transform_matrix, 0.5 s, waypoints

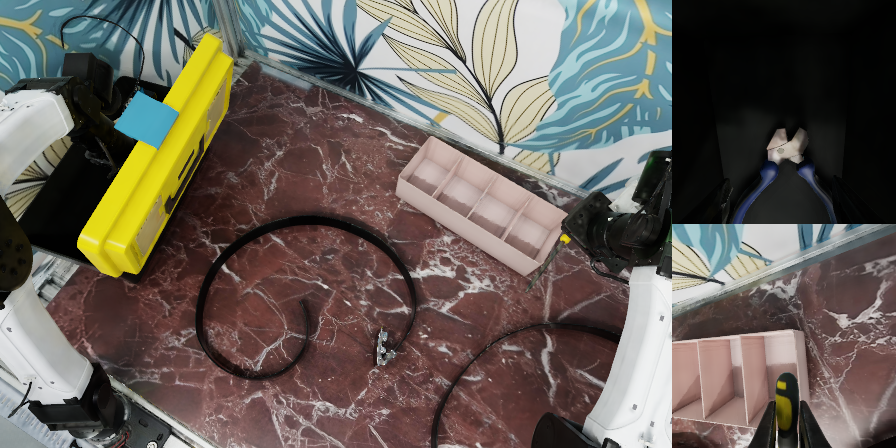R 587 -210 133, 45 17 -88, -22 -93 -30, 15. L 373 511 64, 21 2 -98, 17 -99 1, 70. Camera 166 -20 748, 36 21 -91, 48 -88 -1
right matrix: 0.866 -0.217 0.451 0.587 -0.324 -0.930 0.173 -0.210 0.382 -0.296 -0.876 0.133; gripper: 0.015
left matrix: 0.964 0.166 0.208 0.373 0.166 -0.986 0.021 0.511 0.209 0.014 -0.978 0.064; gripper: 0.070

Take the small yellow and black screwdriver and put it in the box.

right matrix: 0.870 -0.220 0.442 0.583 -0.333 -0.922 0.196 -0.203 0.364 -0.318 -0.875 0.140; gripper: 0.000
left matrix: 0.965 0.168 0.203 0.363 0.166 -0.986 0.027 0.507 0.204 0.008 -0.979 0.087
